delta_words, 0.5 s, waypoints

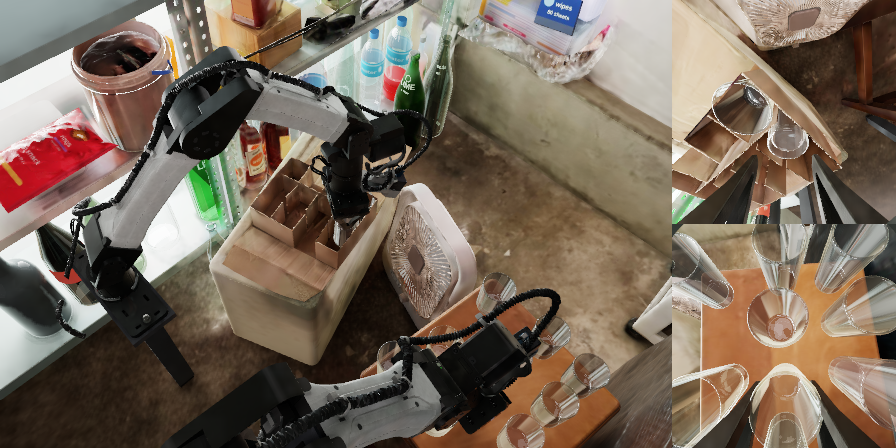R 210 789 247, 45 85 28, 52 1 -85, 50. L 18 869 611, -1 100 -1, 24 0 -97, 56. Camera 960, 0 83 56, 100 0 0

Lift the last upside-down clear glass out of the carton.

R left 1 down 8 near 1 tipaway 0 close 43 L right 2 down 12 tipright 1 open 1
